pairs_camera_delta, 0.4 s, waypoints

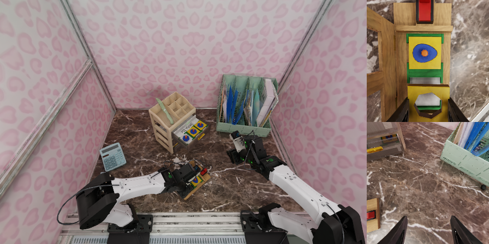R 259 146 830, -23 -6 97, 91 -36 20, 63. L 14 326 810, 31 44 84, 63 57 -53, 49. Camera 887, -1 -64 -77

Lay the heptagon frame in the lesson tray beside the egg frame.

R: position x=-1 y=+0 z=+0 rotation rx=+0.0 ry=+0.0 rz=-0.1 grip=+1 | L: position x=-3 y=+3 z=+9 rotation rx=+0.4 ry=-1.7 rz=+1.2 grip=-11
